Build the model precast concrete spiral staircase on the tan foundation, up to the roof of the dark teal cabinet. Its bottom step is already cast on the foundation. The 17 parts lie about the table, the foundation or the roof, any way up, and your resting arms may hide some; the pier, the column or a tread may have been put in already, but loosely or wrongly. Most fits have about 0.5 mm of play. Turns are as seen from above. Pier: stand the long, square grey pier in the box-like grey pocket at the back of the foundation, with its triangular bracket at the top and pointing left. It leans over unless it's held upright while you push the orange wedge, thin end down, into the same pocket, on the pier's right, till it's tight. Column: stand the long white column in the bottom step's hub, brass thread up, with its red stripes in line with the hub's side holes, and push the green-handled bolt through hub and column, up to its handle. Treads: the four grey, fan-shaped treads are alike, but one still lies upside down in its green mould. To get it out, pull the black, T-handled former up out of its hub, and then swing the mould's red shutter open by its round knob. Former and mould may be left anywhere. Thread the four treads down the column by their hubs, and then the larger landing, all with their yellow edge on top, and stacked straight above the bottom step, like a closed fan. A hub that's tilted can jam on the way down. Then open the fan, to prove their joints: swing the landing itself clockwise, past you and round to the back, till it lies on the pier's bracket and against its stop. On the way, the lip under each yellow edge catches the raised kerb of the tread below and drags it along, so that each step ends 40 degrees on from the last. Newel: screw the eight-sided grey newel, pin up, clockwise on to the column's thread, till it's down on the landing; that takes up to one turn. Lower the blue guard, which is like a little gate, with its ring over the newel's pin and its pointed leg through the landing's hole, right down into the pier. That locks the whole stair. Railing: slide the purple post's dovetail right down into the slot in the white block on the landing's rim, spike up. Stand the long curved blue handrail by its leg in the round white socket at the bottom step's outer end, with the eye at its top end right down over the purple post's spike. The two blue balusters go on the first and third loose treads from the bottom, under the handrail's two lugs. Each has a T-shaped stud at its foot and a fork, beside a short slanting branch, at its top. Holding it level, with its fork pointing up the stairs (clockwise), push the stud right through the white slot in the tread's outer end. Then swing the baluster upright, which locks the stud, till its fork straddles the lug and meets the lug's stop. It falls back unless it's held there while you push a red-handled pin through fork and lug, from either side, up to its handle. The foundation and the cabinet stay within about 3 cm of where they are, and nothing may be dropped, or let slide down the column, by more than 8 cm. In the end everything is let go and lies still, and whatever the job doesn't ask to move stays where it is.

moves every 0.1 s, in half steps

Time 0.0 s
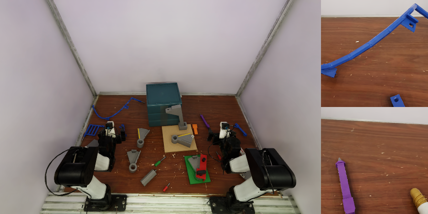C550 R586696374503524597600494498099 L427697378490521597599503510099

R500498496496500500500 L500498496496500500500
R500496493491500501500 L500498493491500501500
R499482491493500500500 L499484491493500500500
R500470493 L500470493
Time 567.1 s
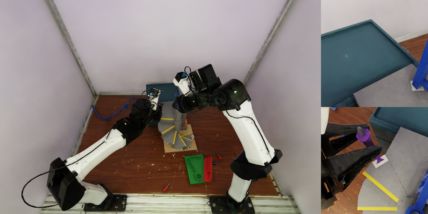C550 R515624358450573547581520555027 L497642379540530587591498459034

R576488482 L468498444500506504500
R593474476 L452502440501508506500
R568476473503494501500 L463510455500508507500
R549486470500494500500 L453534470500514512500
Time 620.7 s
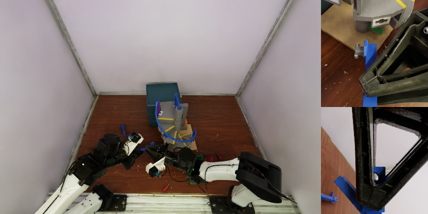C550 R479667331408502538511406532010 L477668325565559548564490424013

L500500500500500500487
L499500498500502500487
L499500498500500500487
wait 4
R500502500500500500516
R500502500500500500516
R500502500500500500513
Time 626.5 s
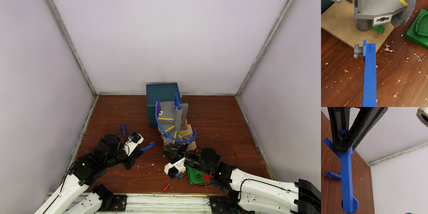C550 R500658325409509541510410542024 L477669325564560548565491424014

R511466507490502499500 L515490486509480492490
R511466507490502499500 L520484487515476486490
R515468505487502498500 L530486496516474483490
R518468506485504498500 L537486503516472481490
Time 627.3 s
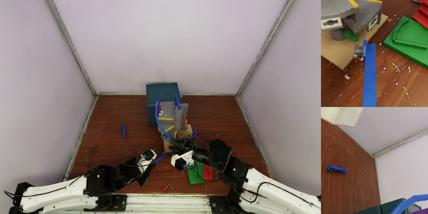C550 R507648327411517543510416554024 L492675314565551556567496425014

R538476500471504494500 L556490519512478474490
R539474502471504494500 L557494512511482477490
R551466499466504498500 L564504508511486479490
R562470495460504499500 L564508512509486480490
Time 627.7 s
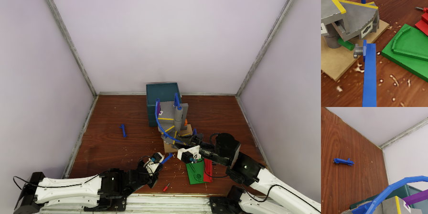C550 R514643329414524545512424564024 L500680314564547561569498428014

R579490499454506498500 L563508515509488480490
R581508495452506499500 L562504516509488480490
R551520487461498498500 L543488516506490480490
R542538484464496499500 L539484514506490480490
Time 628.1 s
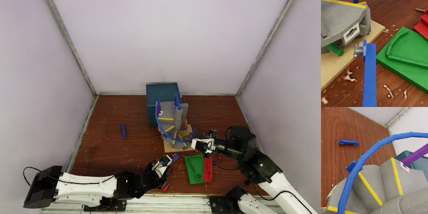C550 R528643331418532547518437575024 L508685315564544563571499429014

R541546487467496499500 L537486515506490480490
R546546495471500499500 L537496515505490485490
R546560498474500500500 L534502514504492488490
R539576495476496499500 L533498515506492487490
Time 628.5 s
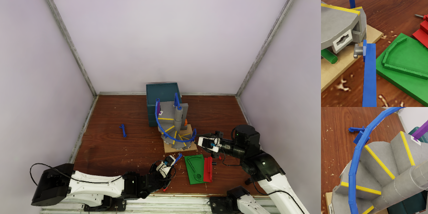C550 R537650333420538546523448582024 L513688317563542565572499431014

R540584497477498497500 L535496516506492487490
R536582497480496498500 L534496517506492487490
R531580497483496499500 L534494517506492487490
R531580500485496498500 L535490519506492487490
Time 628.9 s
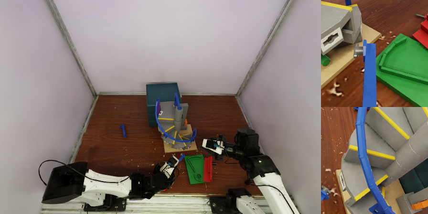C550 R545663334423544546527457586024 L517692318563541566573499432014

R517556497490494499500 L529482517506492487490
R516558499490494499500 L530478519506492487490
R519564500490494499500 L534476521506492487490
R528580504487498498500 L538480524506492487490
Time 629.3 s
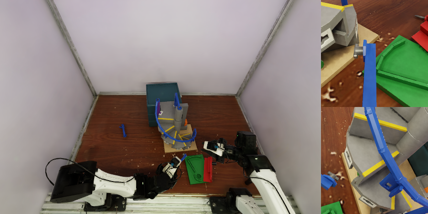C550 R549674335424548544528463589024 L520694318562540567573500432014

R517558501493496500500 L531482521506492487490
R515556502494496501500 L535484523506492487490
R517558504494498501500 L542486526506492487490
R518554506494498501500 L542484526506492487490
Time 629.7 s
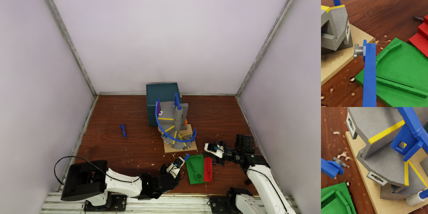C550 R553685335426552542530470590024 L525697319562539568573500432014

R512550500492498502500 L550492532509492488490
R508538498493496504500 L554494535508492486490
R505524497496496505500 L549492533509492488490
R501510497 L542490533506492487490
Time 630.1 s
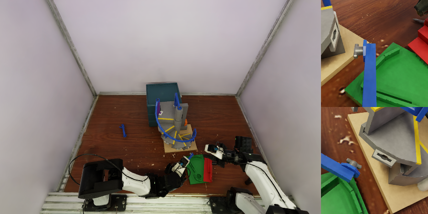C550 R556692335427555540532475591024 L531701322562537569574501433014

R495502496500494504500 L537486534506492487490
R492500495502494503500 L537490534506492487490
R494500494 L530494531505494490490
R494500494 L522490524504496491490
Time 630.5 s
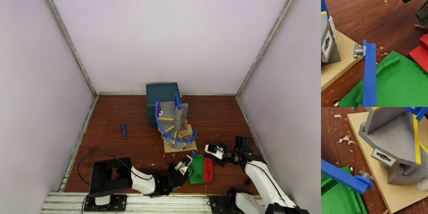C550 R556693336426554540531474591024 L535702325561535571575501434014

R494500494 L512488523504496491490
R495500496 L509486523504496491490
R498502497 L505492523503496493490
R498502497 L500498523502496496490
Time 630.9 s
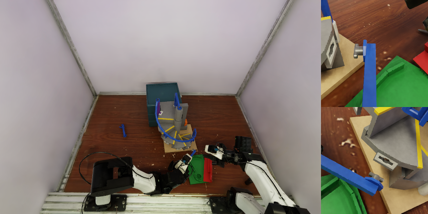C550 R555692335425553539530474592024 L535702327561534571576501435014

L499502524
L498504520
L499504514
L501502509
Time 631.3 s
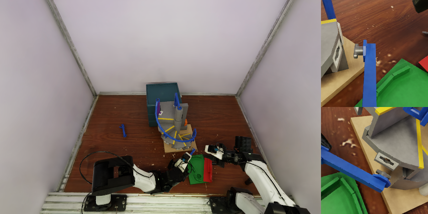C550 R555692335425553539530474592024 L535702329561533572576500435014

L501502509
L501502509
L501502509
L500502507
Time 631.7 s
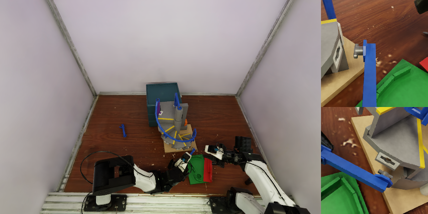C550 R555693335425553539530475592024 L535702329561533572576500435014

L500500504
hold
hold
hold
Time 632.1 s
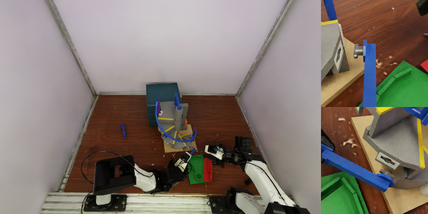C550 R555693335425553539530475592024 L535702330561532572576500436014

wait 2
L495500503500504500490
L489498502499508498490
L485498502500508500490
L487494501499508498490
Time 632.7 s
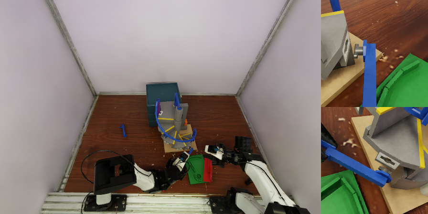C550 R555693335425553539530474592024 L532705331561534571576501434014

L490484499500508496490
L493478500500506493490
L497472499500504493490
L503470498502504492490
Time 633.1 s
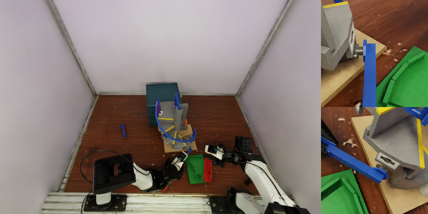C550 R555692335425553539530474592024 L531706331562535570574501433014

L505472497502504492490
L503474498501502494490
L503474498501502494490
L501478497
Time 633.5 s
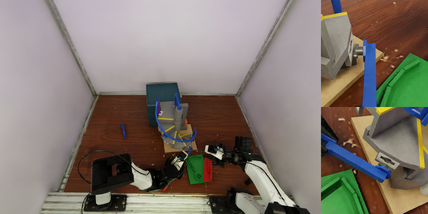C550 R555692335425553539530474592024 L531703331564533570574499433014

L501490497
hold
L499508498
L499508498
L497508499
L497508499
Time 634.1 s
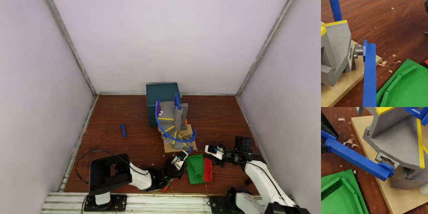C550 R555692335425553539530475592024 L531701331564532569573499432014

L497506499
L499504498
hold
hold
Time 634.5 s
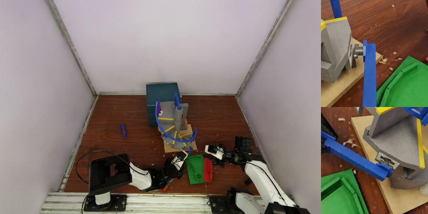C550 R555693335425553539530475592024 L531702331564533569573500432014

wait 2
L498500501
hold
L496500505
L495498508499498498490
L490498511502496499490
L488498515502494499490
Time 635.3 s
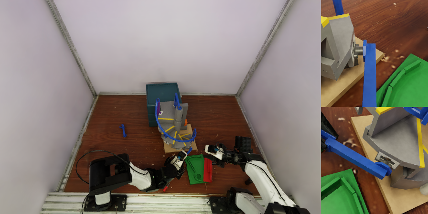C550 R555693335425553539530475592024 L530703331564534569574500432014

L488498515502492499490
L487494517502492499490
L487494517502492499490
L487494517502492499490
L487494517502492499490
L487494517502492499490
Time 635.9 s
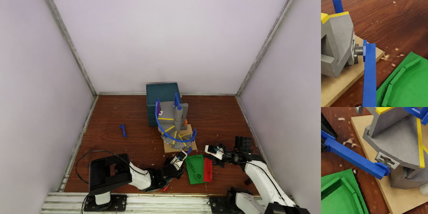C550 R555693335425553539530475592024 L530703331564534569573500432014

L489494516502492499490
L489494516502492499490
L491494515503490498490
L491494515503490498490
L491494515503490498490
L490494513502492499490
L490496513502492499490
L494494509502494499490
L499494503
L502494499501498497490
L502494499
L507494496
L511492491501500497490
L511492491
L509492492
L509492492
L509492492
L509492492
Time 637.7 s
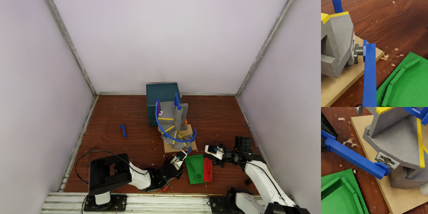C550 R555693335425553539530475592024 L530703331564534569573500432014

L509492492
L510492494
L510494494
L510494494
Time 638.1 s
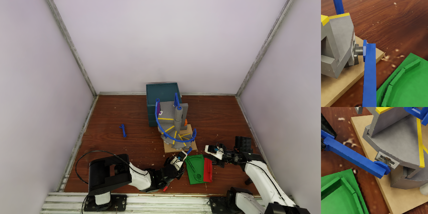C550 R555693335425553539530475592024 L530702331563534570574500433014

L509496495
L509498495
L509500495
L507504493499506498490
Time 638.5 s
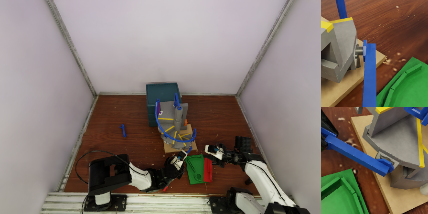C550 R555693335425553539530475592024 L530702331563533571575500434014

L507502493499506498490
L506504491499506498490
L507504493499506498490
L507502493499506498490
L507502493499506498490
L507502493499506498490
L507502493499506498490
L506502494499506498490
L503504493
L500512496
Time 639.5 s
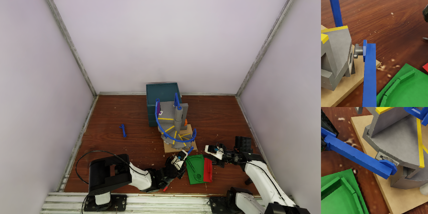C550 R555693335425553539530475592024 L532700331565530570574497433014

L495516496497502507490
L495516496498502508490
L494514499498500508490
L494514499500500507490
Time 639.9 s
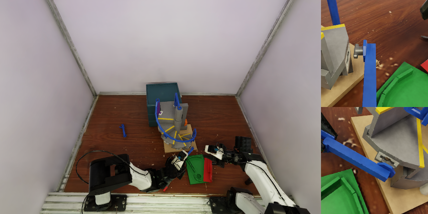C550 R555693335425553539530475592024 L532700330565531569573497432014

L494512499499500506490
L494508499
L496506500
L497504499
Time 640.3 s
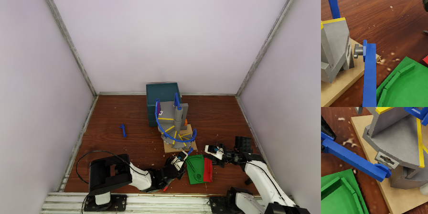C550 R555693335425553539530475592024 L531702330565533569573498432014

hold
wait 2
L499498503
L496498505
L498498504
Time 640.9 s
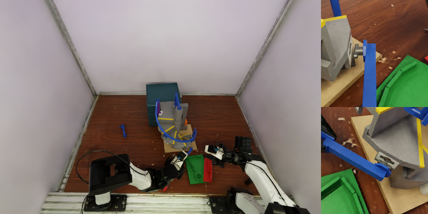C550 R555693335425553539530475592024 L531702331564533569573499432014

hold
L503494501
L503494501
L503494501
L503494501
L503494501
L503494501
L503494501
L503494501
L501494502
L501494502
L501494502
L502496499
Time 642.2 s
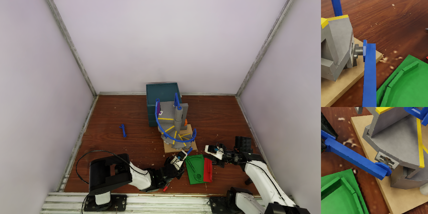C550 R555693335425553539530475592024 L531702331565533569573499432014

L502496499
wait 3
L500496500
L501496502
L496496505500498500490
L494496509501496502490
L491496512
L486498516503492501490
L486498516503492501490
L484498517503490501490
L484498517503492501490
L484498517501492502490
L484498517501492502490
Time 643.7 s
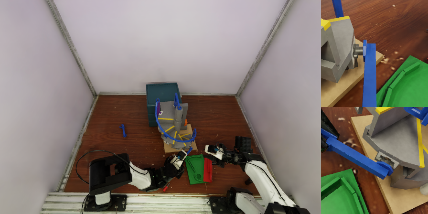C550 R555693335425553539530475592024 L531702331565533569573499432014

L484498517501490502490
L483498515501490502490
L483498515503490501490
L483498515503490501490
L485498514501492502490
L485498514501492502490
L485500514501492502490
L487500513503490501490
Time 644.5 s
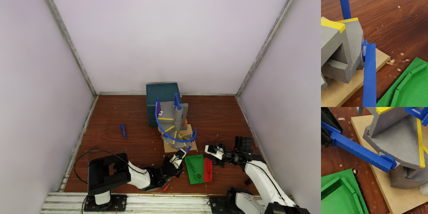C550 R555693335425553539530475592024 L529702333563533570575499433014

L494504506
L497504502
L498504501
L498500501500500500506
L500498500501504497500
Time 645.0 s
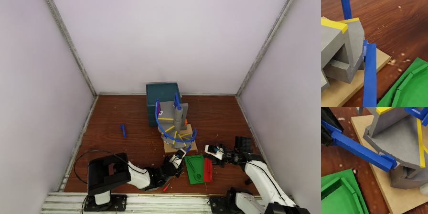C550 R555693335425553539530475592024 L529702333563533570575499433014

L500492500502504496500
L499488503503504493500
L502484503505504492500
L502478503507504489500
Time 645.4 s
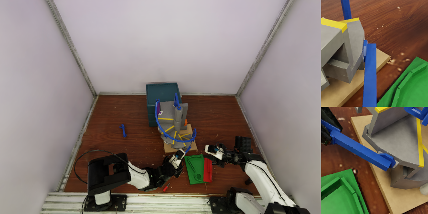C550 R555693335425553539530475592024 L529702333564532570574499433014

L505474504509502488500
L505470504510502487500
L508466505511502484500
L510462505513502483500
